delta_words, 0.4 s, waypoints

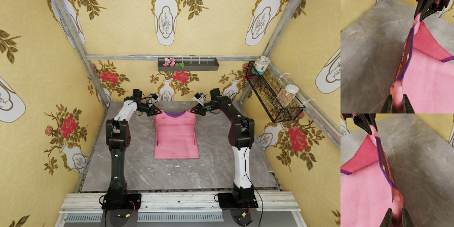R 150 727 637, -87 48 13, 27 24 93, 11. L -74 725 629, 86 49 15, 30 -25 -92, 12. Camera 877, 0 77 64, 100 0 0

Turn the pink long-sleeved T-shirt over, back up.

R down 53 away 67 tipnear 15 cw 9 tipleft 15 close 11 L left 7 down 54 away 69 tipnear 14 ccw 9 tipright 14 close 12
